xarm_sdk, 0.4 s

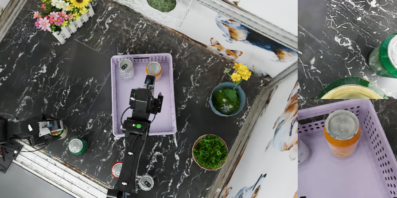R 452 -165 164, 65 17 -74, 27 -96 2, 78. L 164 81 143, 40 -49 -77, -78 -62 -1, 66. Camera 216 -291 1483, 16 9 -98, 47 -88 0
right.set_servo_cartesian([451.9, -164.9, 163.7, 178.7, -42.4, 16.5])
right.set_gripper_position(715)
left.set_servo_cartesian([164.2, 81.0, 143.5, -179.5, -39.4, -51.9])
left.set_gripper_position(602)

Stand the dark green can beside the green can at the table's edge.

right.set_servo_cartesian([470.6, -156.4, 167.5, 179.8, -44.0, 17.6])
right.set_gripper_position(720)
left.set_servo_cartesian([151.2, 81.3, 159.4, -179.8, -44.0, -55.3])
left.set_gripper_position(232)
